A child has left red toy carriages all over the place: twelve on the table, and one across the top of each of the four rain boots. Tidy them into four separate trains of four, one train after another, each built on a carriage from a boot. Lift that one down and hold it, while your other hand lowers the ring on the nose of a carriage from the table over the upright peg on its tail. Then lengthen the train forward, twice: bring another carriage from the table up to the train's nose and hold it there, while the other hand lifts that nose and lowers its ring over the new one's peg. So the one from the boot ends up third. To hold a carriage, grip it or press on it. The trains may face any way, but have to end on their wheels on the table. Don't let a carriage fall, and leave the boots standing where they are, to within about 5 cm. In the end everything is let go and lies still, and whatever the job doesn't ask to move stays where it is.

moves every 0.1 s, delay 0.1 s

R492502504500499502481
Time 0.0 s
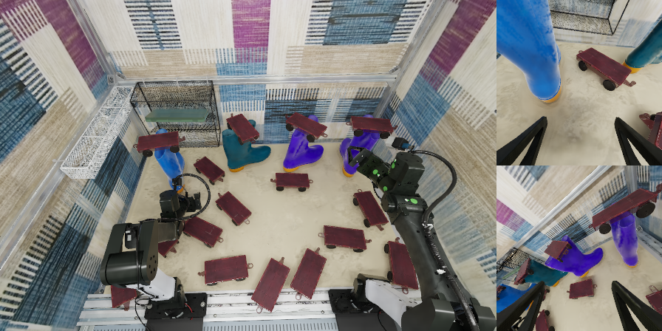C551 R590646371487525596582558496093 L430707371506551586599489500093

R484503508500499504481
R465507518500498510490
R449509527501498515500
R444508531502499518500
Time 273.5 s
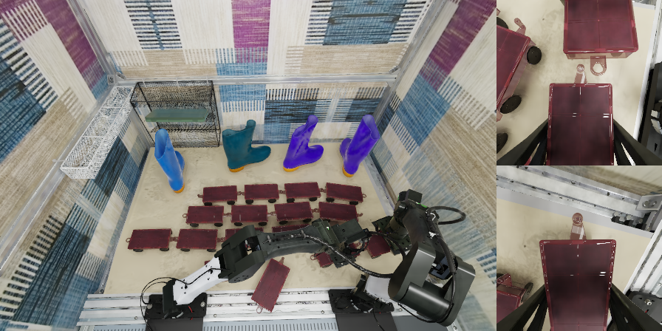C551 R621710317519598504525499403074 L580711314548587512526499403075

R509501508504503494490 L504521492497503502500
R509499507503502495490 L503521492497503502500
R508497505502501495490 L502520492497503502500
R507497504502501496490 L502512494498503501500
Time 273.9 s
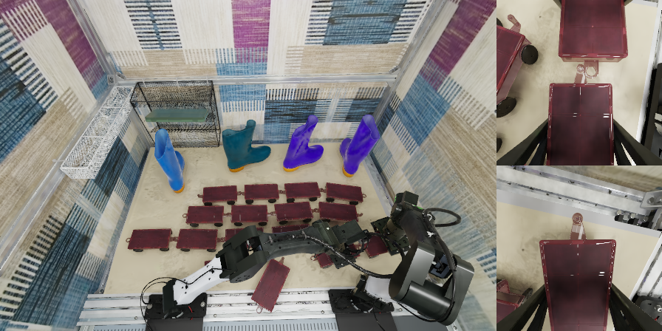C551 R621712318521598506523501403074 L581714313547587511525499403075

R506497503501500496490 L502503496
R506497503501500496490 L501501497
R505497502501500496490 L500502499
R504498502501500497490
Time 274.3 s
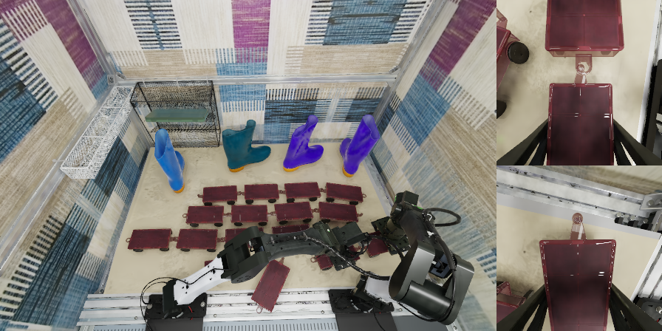C551 R622712319522597506523501403074 L581715312548588509523498403075

R502498501
hold
hold
hold
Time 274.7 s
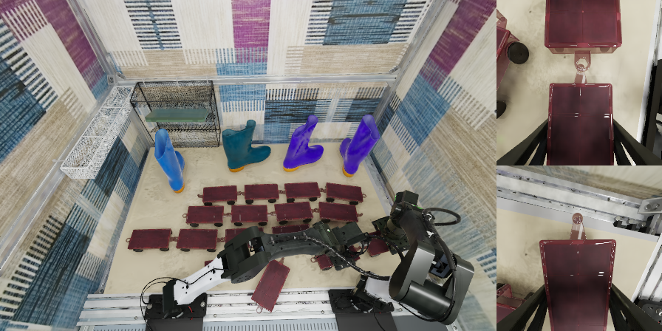C551 R623712319524597506523501403074 L581715312548587509523498403075

hold
hold
hold
hold
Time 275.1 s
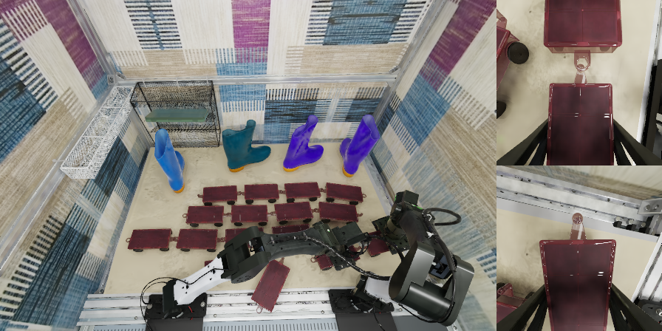C551 R623712319525597507523501403074 L581715312548588509523498403075

hold
R500501501
hold
R500502503
R500503504501500501490
R500504504
R499505503500500502490
R499507502498500503490
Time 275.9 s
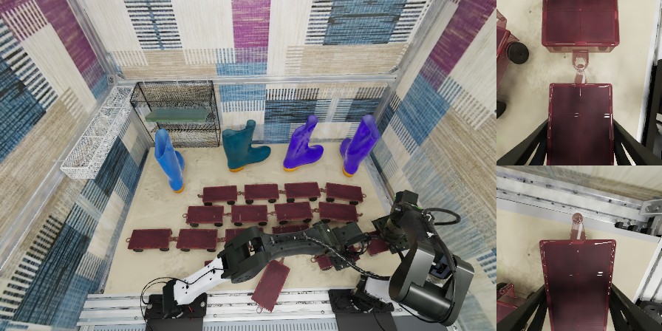C551 R623712320525596508523502403074 L581715312548588509523498403075

R498508501498500503490
R498508500497500503490
R498506501498500503490
R498507500498500503490
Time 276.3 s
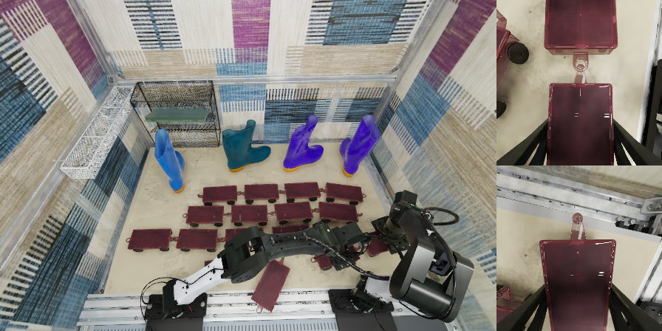C551 R623713320524597506523501403074 L581715312548587509523498403075

R498507500498500503490
R498507500498500503490
R497508500497500504490
R497509499497500504490
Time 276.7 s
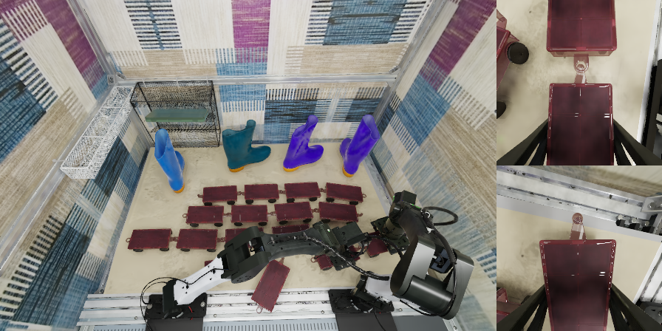C551 R623714319523597504523499403074 L581715312548587509523498403075

R497509499497500504490
R498508500498500503490
R497509500498500503490
R497509499498500503490
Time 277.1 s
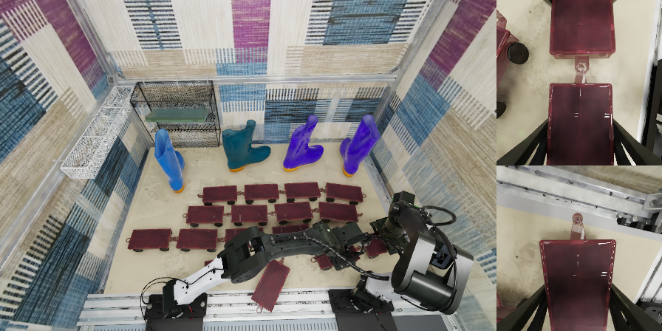C551 R623716319522598502523497403074 L581715312548587509523498403075

R497510499498500503490
R497510499498500503490
R496510498498500503490
R496510497497499504490
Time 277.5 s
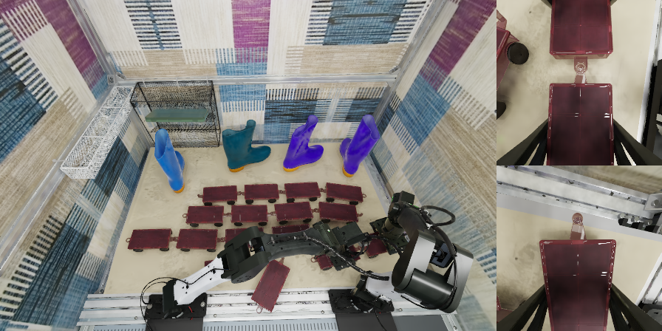C551 R623716320522597502522497403074 L582715312548587509523498403075

R500500500500500500490
L498501499
L498501499
L498501499
R500500500500500500519 L498501499500500501519
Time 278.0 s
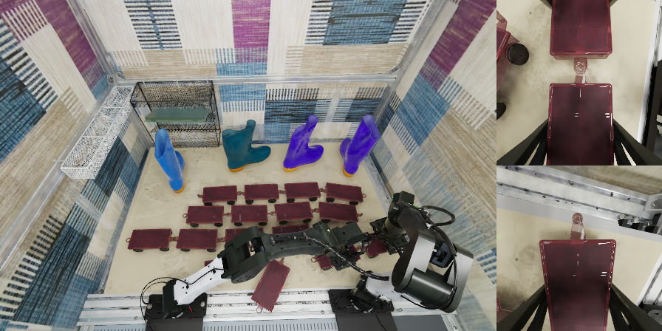C551 R623716320523597503522497402074 L582715312548587509523498403075

R500500500500500500519 L498501499500500501519
R500500500500500500514 L498499500500500501512
L501490502
L503487502502499497500
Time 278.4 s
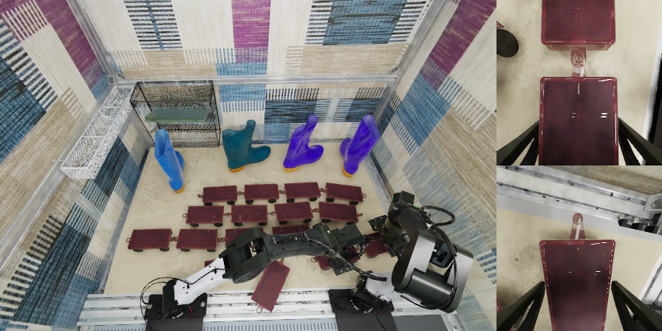C551 R623716320523597503522497402092 L580719311545589507522497403092

L504486503502499497500
R500499500 L504484503502499496500
R500498500 L504482503502499496500
R500492501 L504474503502499496500
R500486501 L504466503502499496500
R500474501 L503439503503499493500
R501463502 L503413503503498490500
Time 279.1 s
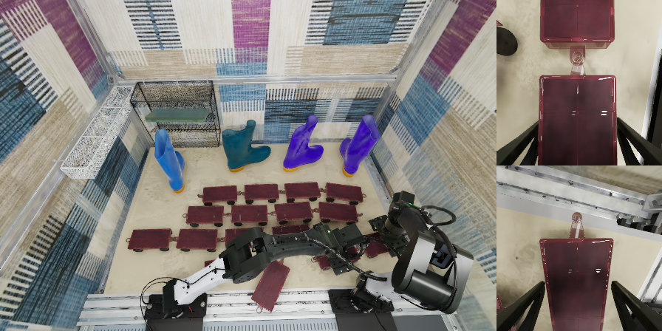C551 R623715319522597502522497403092 L580718311544590507522497403092

R500462501 L495406500504496488500
R498467497 L487407498504493487500
R494481493496496502500 L473435493503489490500
R492491493495493503500 L465466491501486494500
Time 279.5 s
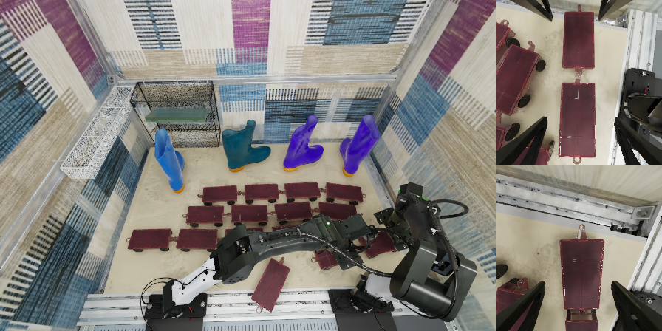C551 R624704321524597505522500402092 L579695310552585510524497403092

R485497496494479505500 L459489490500482495500
R479499500494466507500 L459493491500479493500
R472500501494454509500 L454488491501475491500
R467502501494447510500 L453478491502473487500
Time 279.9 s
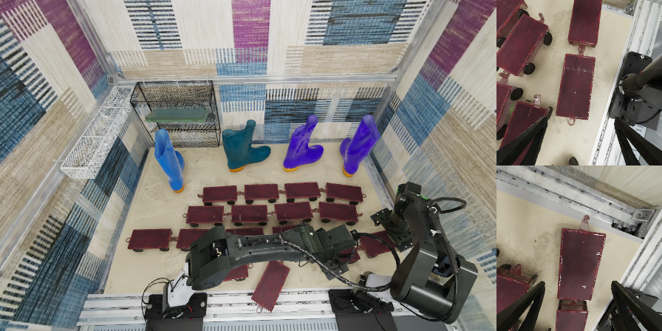C551 R620703320520598504540496409092 L562696304547587515537496407092

R464503498494443511500 L447480489503469487500
R462505496493441512500 L442488488502467488500
R461505493494440512500 L436500487502464491500
R461505493496439512500 L431509487502462494500
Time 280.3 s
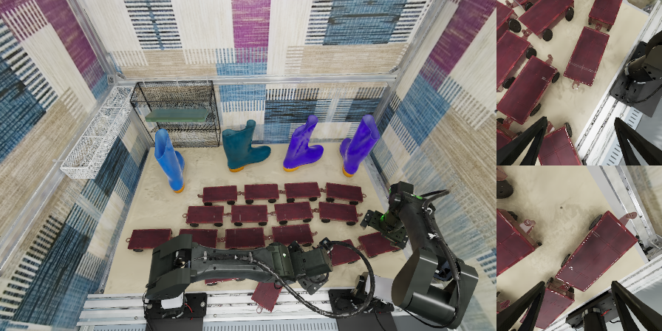C551 R612704321509599507581497442092 L541695295546585527558495419092

R461504491497439513500 L434512490503464497500
R461503491499438513500 L437513493504466499500
R461502490500438514500 L454508502505473500500
R461502488502438514500 L468504507505480500500
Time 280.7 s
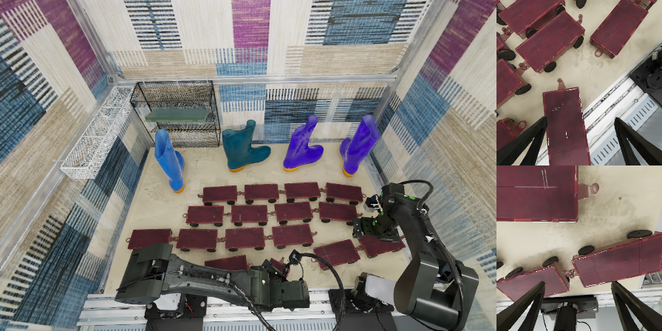C551 R603705321496600506600504496092 L522701287536585539578495438092

R461501487503439514500 L482498511505487499500
R461500485504439515500 L488496510505491499500
R461498484505439516500 L490495509505494499500
R461498483506440517500 L492495508504496500500
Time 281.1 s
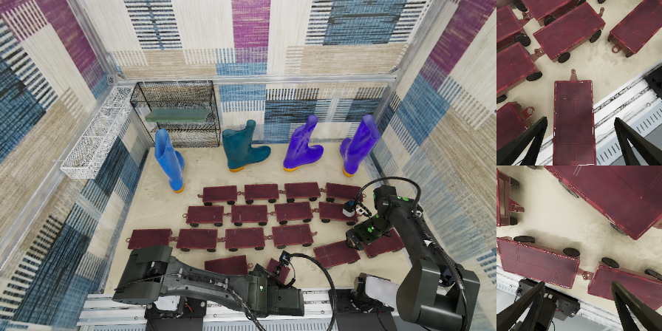C551 R594705319484599503585512552092 L518703287531584544585496447092

R461497482508440517500 L492495508504497500500
R461496480509440518500 L492495508504497500500
R462495479510441519500 L493495507504498500500
R463494478511442520500 L496497505503498500500
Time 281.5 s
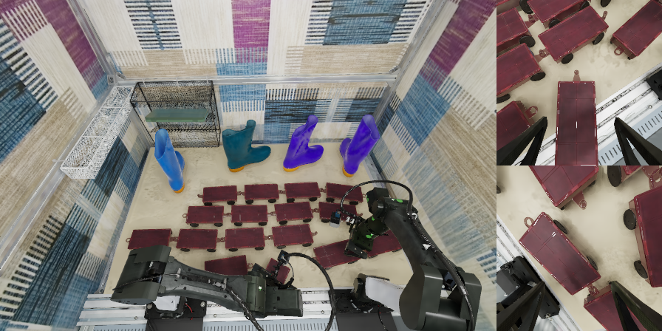C551 R584705317472596499541513590092 L517702288531583546586496449092

R466494479510448519500 L498499503
R470494479509454518500
R477494483505468514500
R483495486502480512500
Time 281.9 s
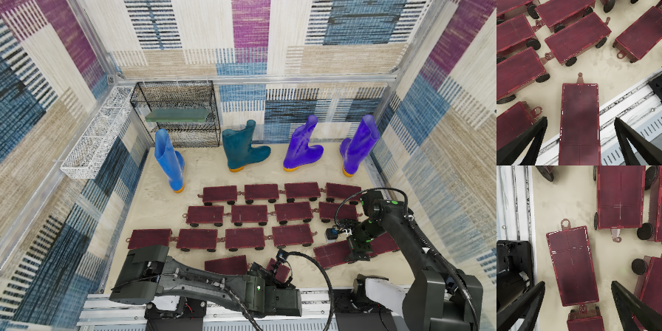C551 R576704314463593493492504600092 L516701289530582549587497450092

R487496488499489509500
R489497489498494508500
R490497489497496507500
R491497490496498506500
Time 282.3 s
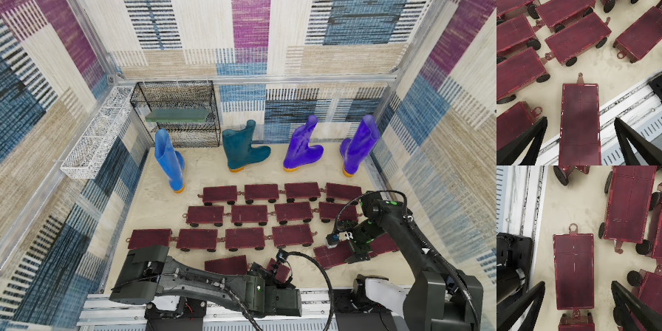C551 R575704313461592492480499598092 L516701289530582549587497450092

R491497491496498506500
R493497492496499505500
R495498494497499504500
R497500496497500502500
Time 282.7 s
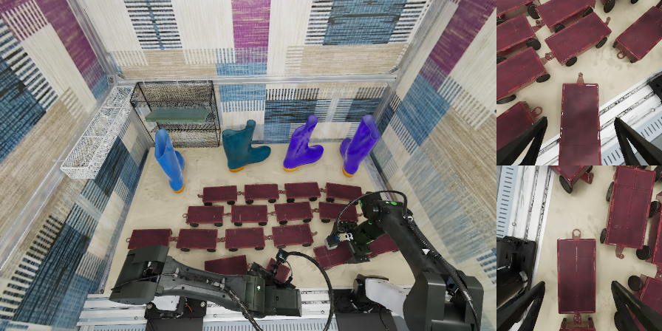C551 R573703311457590490478500597092 L516701289530582549587497450092

R499501498
hold
hold
hold
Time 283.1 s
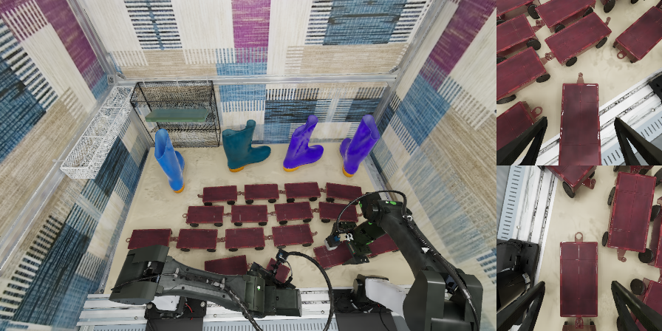C551 R572703310456589488477502597092 L516701289530582549587498450092

hold
R501504501 L501505499
R501508501 L501509499
R501517501 L502517499499501501500
R501522504 L504523499
R501523506503500499500 L505525499
R501521509505500499500 L506524498
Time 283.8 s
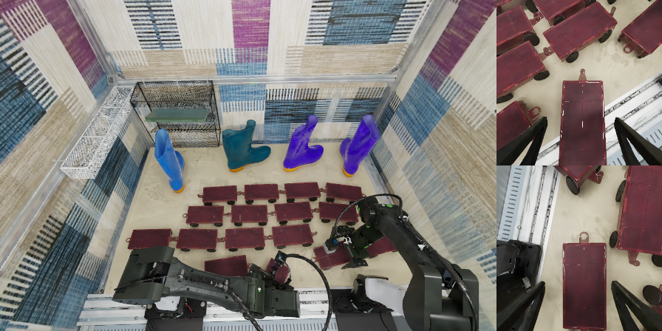C551 R572708308455588485477505597092 L515706289528583549587500450092

R501519511505500499500 L508520498499501497500
R501518511505501499500 L508518498499501497500
R501516510504501499500 L508514499499501497500
R504518507503500497500 L507511499
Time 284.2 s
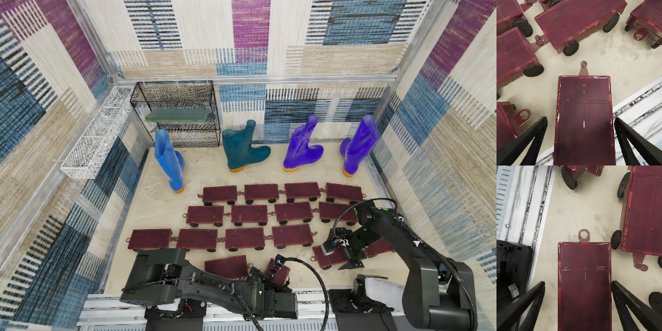C551 R571712310453587487478502597092 L514713289528583549587500450092

R506516502501500496500 L507506499
R508514498499500494500 L506504499
R509512493497500493500 L505503499
R509510492496500493500 L504503499
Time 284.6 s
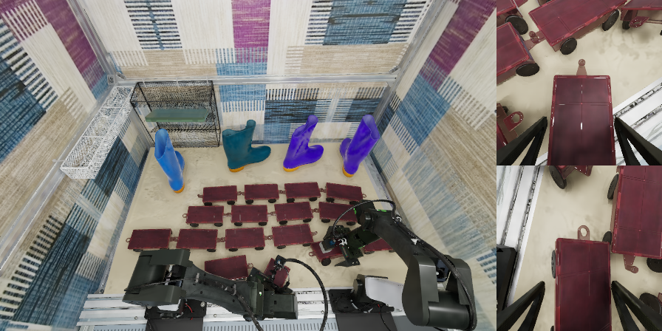C551 R570714313450586493478496597092 L515715289530582549587498450092

R509510491495500493500 L503503499
R509509491495500493500 L502503499
R508508492495500494475 L502502499499501500476
R503500501500500498475 L502501499499501500476
